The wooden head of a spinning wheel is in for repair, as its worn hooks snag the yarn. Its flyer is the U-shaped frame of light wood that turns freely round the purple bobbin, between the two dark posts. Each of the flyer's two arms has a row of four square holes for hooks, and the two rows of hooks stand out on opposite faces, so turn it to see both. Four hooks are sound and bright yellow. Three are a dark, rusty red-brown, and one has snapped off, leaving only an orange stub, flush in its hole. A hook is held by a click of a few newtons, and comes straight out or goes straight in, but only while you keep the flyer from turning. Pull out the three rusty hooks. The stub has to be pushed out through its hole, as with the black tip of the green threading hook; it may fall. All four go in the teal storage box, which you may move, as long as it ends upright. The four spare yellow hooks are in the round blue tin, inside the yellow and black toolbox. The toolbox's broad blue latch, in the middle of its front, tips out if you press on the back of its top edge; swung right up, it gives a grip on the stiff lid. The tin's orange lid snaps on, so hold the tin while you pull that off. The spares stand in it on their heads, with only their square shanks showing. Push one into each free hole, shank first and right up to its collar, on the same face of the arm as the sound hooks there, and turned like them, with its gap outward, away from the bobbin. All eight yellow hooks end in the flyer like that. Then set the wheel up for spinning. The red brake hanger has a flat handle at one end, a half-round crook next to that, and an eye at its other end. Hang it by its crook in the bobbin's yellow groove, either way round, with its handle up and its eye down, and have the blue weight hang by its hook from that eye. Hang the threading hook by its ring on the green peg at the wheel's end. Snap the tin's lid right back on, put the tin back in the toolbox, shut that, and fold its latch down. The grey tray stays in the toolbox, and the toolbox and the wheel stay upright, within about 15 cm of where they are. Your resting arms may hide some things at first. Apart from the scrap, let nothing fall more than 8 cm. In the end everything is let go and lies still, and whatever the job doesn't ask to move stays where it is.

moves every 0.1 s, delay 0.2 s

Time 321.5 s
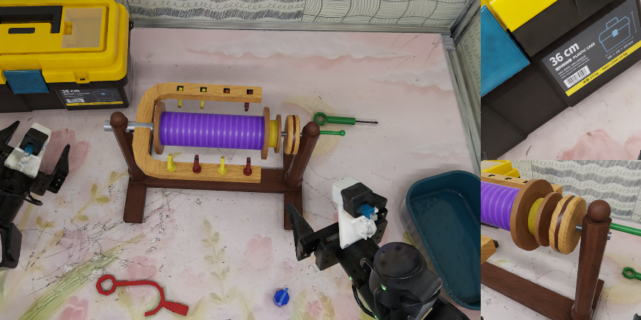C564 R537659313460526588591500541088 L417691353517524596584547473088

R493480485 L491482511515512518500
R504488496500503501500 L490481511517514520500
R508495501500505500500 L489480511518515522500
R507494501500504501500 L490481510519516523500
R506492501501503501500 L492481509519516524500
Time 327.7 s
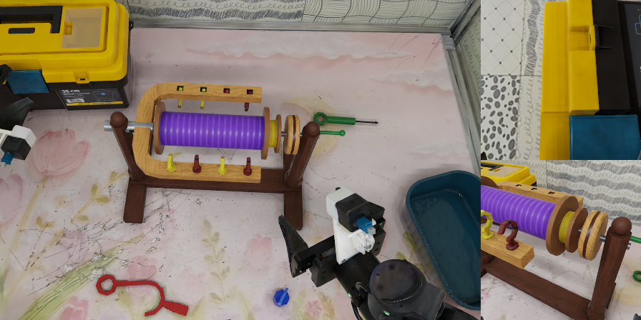C564 R533653306456526586589500545088 L412670366561502579502600496088

L502494502504499501500
L502494502503499501500
L502495502
L503495502
L503495501
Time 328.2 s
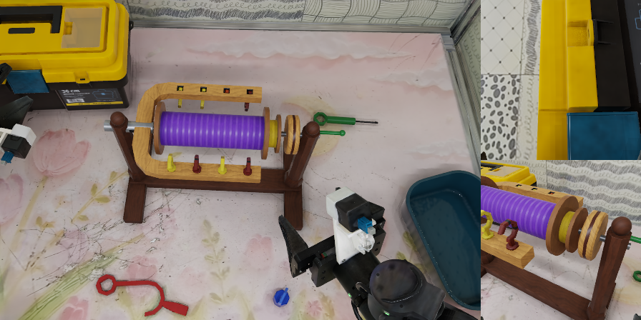C564 R533653306456526586589500545088 L412671367561502579501600497088

L502496501
L501497501
L500498500
hold
hold
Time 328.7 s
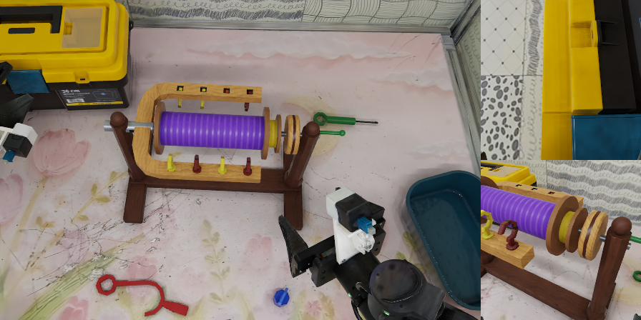C564 R533653306456526586589500545088 L412670368561501579501600499088

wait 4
L501508501
L502517502
L502524506
L502530510
L500522515
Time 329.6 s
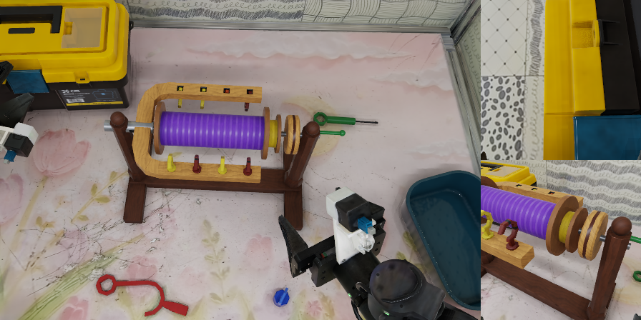C564 R533653306456526586589500545088 L413671368561500579500600500088

L499509519
L497501516
L497500512
L498504509
L499502507
